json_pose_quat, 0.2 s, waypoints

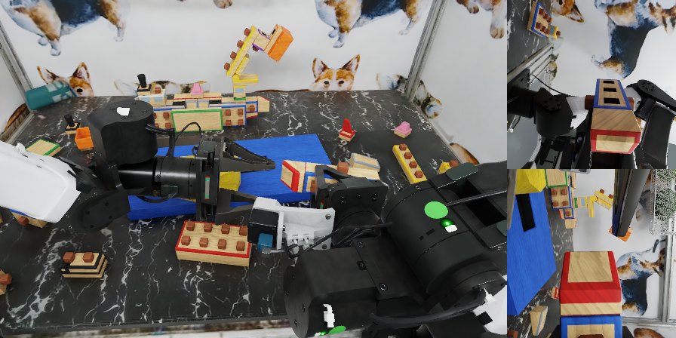R 147 -142 202, 96 18 -20, 21 -6 98, 32. L 164 -66 186, -6 -99 -8, 23 -10 97, 60. Camera -158 -35 505, 74 -4 -67, -6 -100 0
{"right": {"position": [0.147, -0.142, 0.202], "rotation": [0.382, 0.523, 0.570, 0.506], "gripper": 0.032}, "left": {"position": [0.164, -0.066, 0.186], "rotation": [0.669, 0.733, 0.066, -0.098], "gripper": 0.060}}

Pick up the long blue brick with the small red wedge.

{"right": {"position": [0.148, -0.142, 0.209], "rotation": [0.386, 0.519, 0.562, 0.516], "gripper": 0.000}, "left": {"position": [0.171, -0.082, 0.199], "rotation": [0.694, 0.713, 0.069, -0.076]}}
